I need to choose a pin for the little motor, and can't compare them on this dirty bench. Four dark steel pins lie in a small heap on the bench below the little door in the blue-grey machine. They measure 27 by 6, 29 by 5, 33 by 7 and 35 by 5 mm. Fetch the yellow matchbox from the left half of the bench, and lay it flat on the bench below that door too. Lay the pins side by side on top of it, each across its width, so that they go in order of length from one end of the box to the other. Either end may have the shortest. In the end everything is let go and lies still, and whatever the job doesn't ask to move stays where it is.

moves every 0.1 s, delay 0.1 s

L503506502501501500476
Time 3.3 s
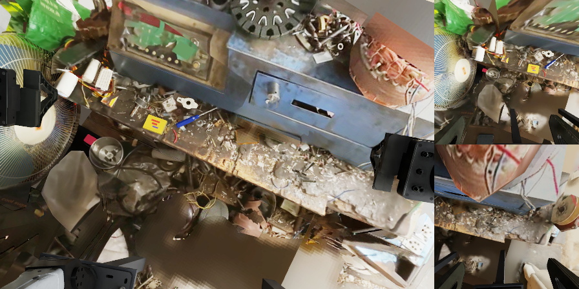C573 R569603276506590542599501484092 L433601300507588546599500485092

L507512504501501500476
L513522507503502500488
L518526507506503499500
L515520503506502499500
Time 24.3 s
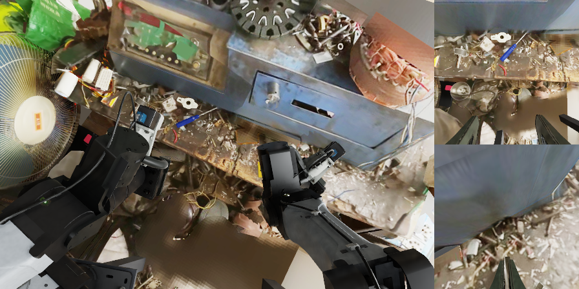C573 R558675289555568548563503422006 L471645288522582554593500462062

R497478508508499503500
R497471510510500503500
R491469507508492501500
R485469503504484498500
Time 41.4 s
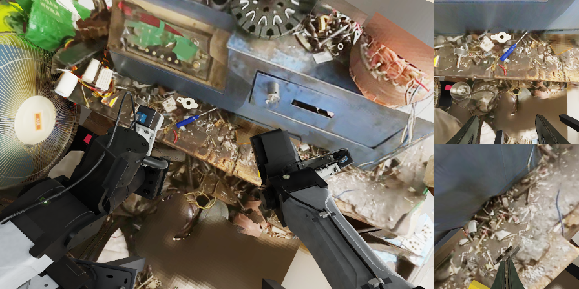C573 R551668283546583533546509412005 L471645288522582554593500462062

R486481512503472494500
R485480512503472494500
R485480512503472494500
R484481513504472494500
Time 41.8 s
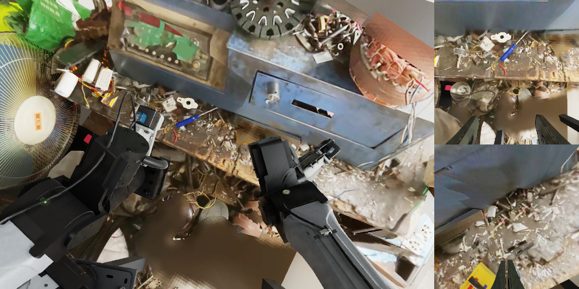C573 R546668285537582543568507427005 L471645288522582554593500462063

R484481512504472494500
R483481512504471494500
R483481512505471495500
R483481512506471495500
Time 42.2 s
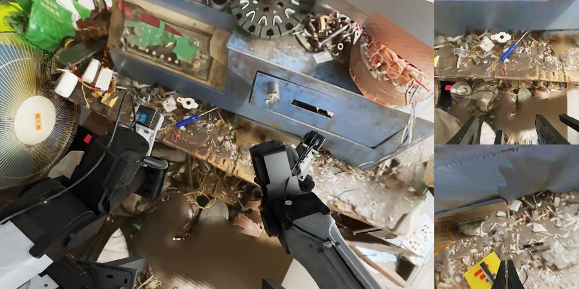C573 R542668287525582551586506449005 L471645288522582554593500462063

R483481512506472495500
R483481512506472495500
R483481512506472495500
R484481512507473496500
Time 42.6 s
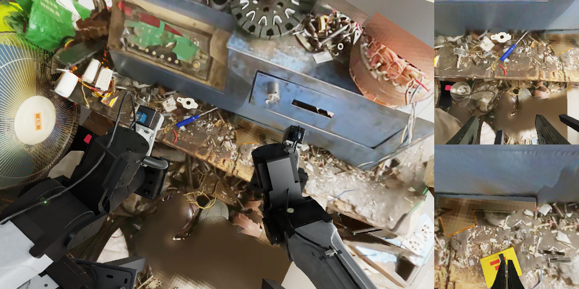C573 R536668289511582557597504475005 L471645288522582554593500462063

R485482512507473496500
R490486510506480497500
R495490509505488497500
R499493507505494497500
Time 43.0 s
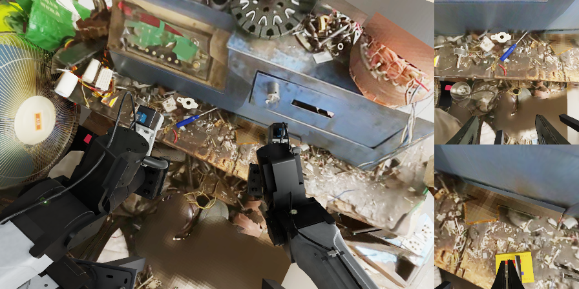C573 R531668290498581558600503499004 L471645288522582554593500462063

R502496507504497498500
R503497506503499498500
R503496507503499498500
R503495508504500498500
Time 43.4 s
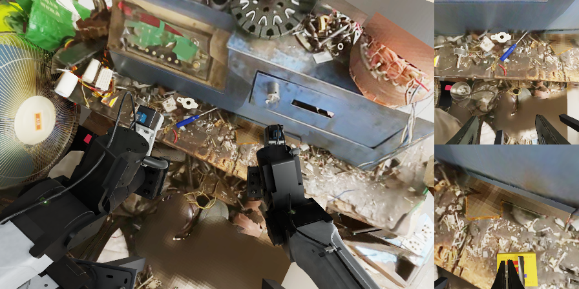C573 R531671290497582557600502503004 L471645288522582554593500462063

R504493508505500498500
R504491508505501498500
R504488509505501498500
R504487510505501498500
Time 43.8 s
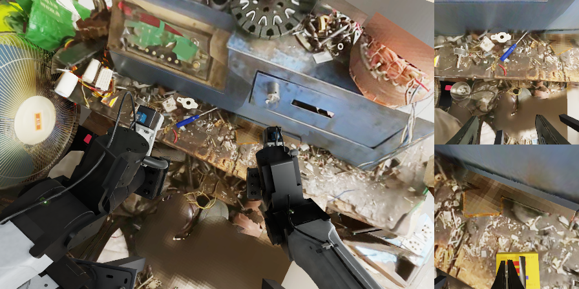C573 R531673289497583556600501504004 L471645288522582554593500462063

R503487510505501499500
R503487510505501499500
R503487510505501499500
R502487509505501499500
R501488509505501500500
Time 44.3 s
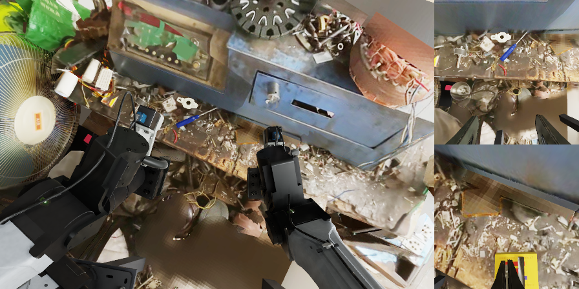C573 R531673289497583556600501504004 L471645288522582554593500462063

R501488509505501500500
R500491507503501500500
R500494505
R500496503
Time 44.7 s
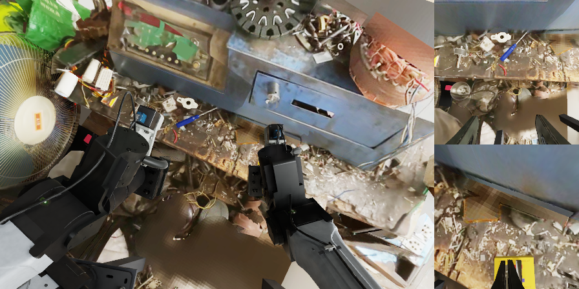C573 R532671291497581559600501504004 L471645288522582554593500462063

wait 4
R500503499
R500507499498500499500
R500508499
R500510498
R500512497497500499500
R500512497496500499500
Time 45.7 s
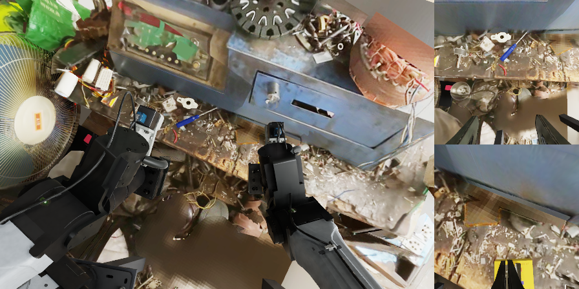C573 R532670292498580560600500503004 L471645288522582554593500462063

R500511497496500499500
R500509497
R500508497
R500509497
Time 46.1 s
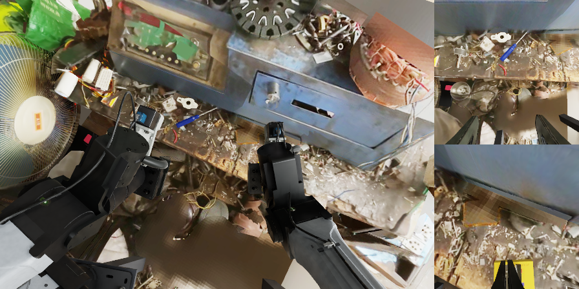C573 R532671292498580559600500503004 L471645288522582554593500462063

R500509497
R500507497
R500504498
R500502499
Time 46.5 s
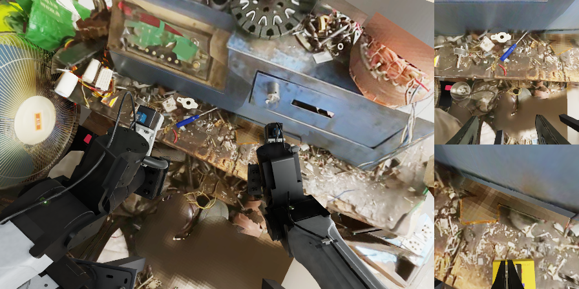C573 R532672291499582558600499503004 L471645288522582554593500462063

R500502499
hold
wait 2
R499500499500499500506
R500500499500500500506
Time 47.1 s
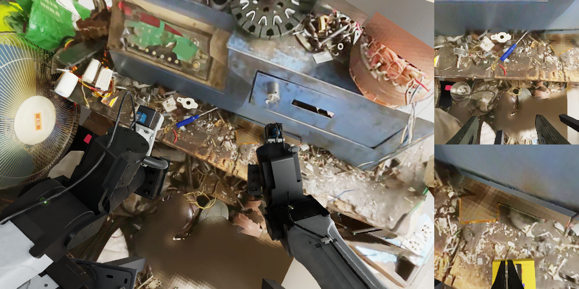C573 R532673291499582557600499503005 L471645288522582554593500462063

R499500500
R500500500
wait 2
R499493502503500501500
R498486504505500502500
R498478506508500503500
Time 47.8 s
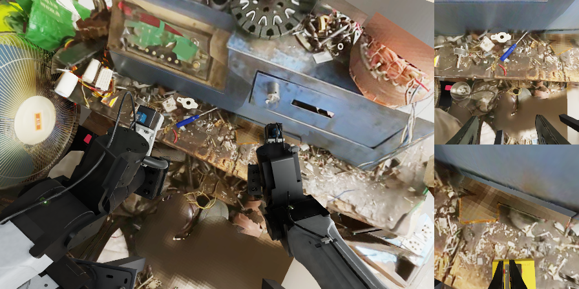C573 R532673291499582557600499503008 L471645288522582554593500462063

R497471508510499503500
R503475505507492501500
R508481501504484498500
R511487499502477495500
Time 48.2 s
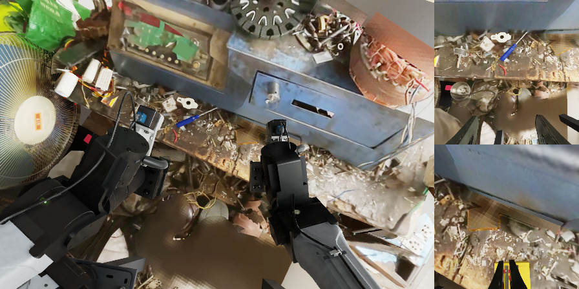C573 R533666293497578563600500505008 L471645288522582554593500462063

R508490499502472494500
R506493498502469494500
R504493499503468494500
R503492501505467495509
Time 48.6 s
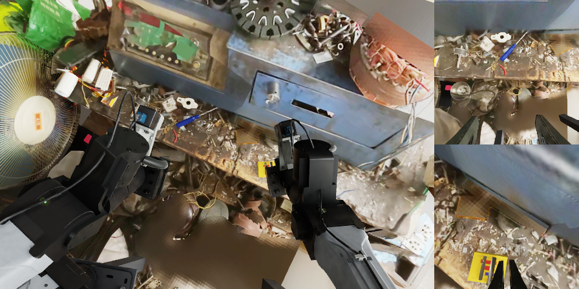C573 R540666291490580559597494525008 L471645288522582554593500462063

R503491502506466495509
R504493501506466495500
R504496500506466495500
R504497500507466495500
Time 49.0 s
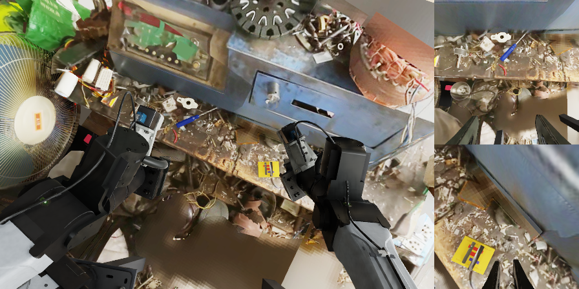C573 R544666291479581555586488550017 L471645288522582554593500462063

R504496500508466495500
R505496500508466496500
R505496500509466496500
R501500501508474498500
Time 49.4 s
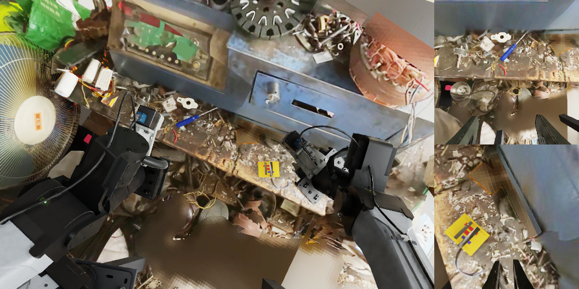C573 R549667290469582548568484572017 L471645288522582554593500462063

R496503501507482500500
R493505500504489502500
R495505500502493503500
R496505500502495503500
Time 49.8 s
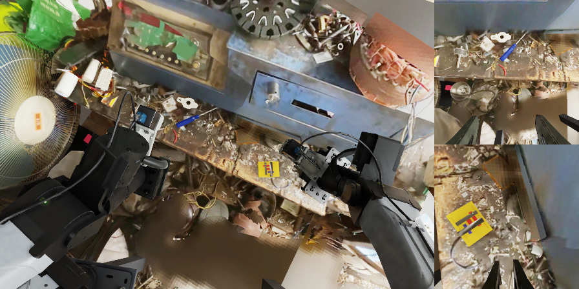C573 R549669290463581545555480581017 L471645288522582554593500462063

R497505500501496503500
R496505499501497504500
R496504499501498504500
R496502499501498504500
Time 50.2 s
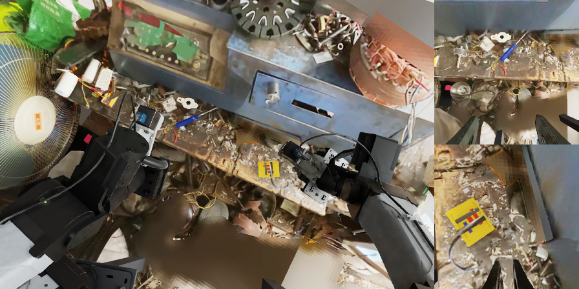C573 R549671290462582543553481583017 L471645288522582554593500462063

R496501498501498504500
R496500498501498503500
R496500499501498503500
R496499499501498503500
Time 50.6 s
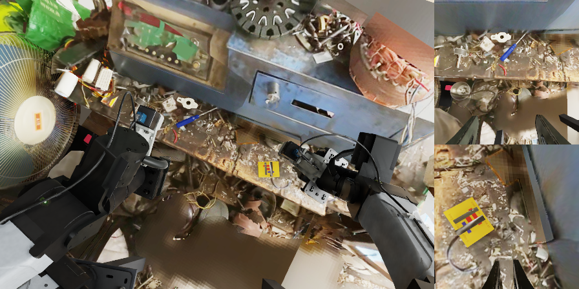C573 R549672290462582543553481583017 L471645288522582554593500462063

R496499499501498503500
R497499499501499503500
R498500499
R498501498
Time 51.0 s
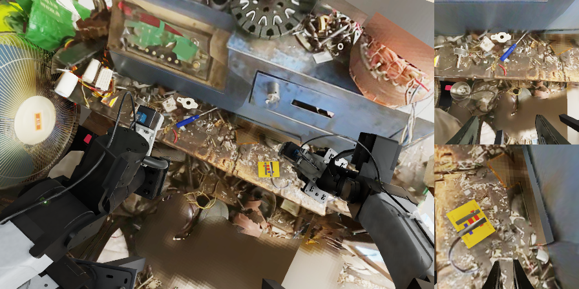C573 R549671290460580544552481583017 L471645288522582554593500462063

R499502498
R499502497
R500502497
R500502497
